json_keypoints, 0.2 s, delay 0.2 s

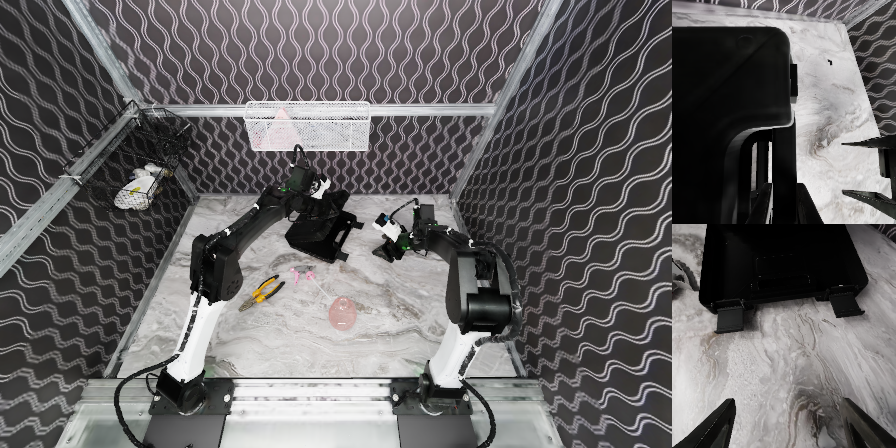R 429 -216 86, 37 62 -69, 85 -53 -2, 74. L 516 -54 153, 34 -66 -67, -34 -75 56, 17. Camera -56 -62 799, 63 0 -78, 0 -100 0
{"right": {"points": [383.9, -289.7, 168.7, 388.6, -190.5, 86.4, 468.6, -240.5, 84.8]}, "left": {"points": [475.3, 24.9, 234.2, 509.1, -68.1, 163.8, 522.0, -40.0, 142.8]}}

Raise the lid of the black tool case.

{"right": {"points": [383.9, -289.9, 168.8, 388.2, -190.6, 86.4, 469.1, -241.0, 84.9]}, "left": {"points": [503.6, 94.8, 269.1, 529.9, -15.9, 229.1, 536.2, -4.6, 209.2]}}
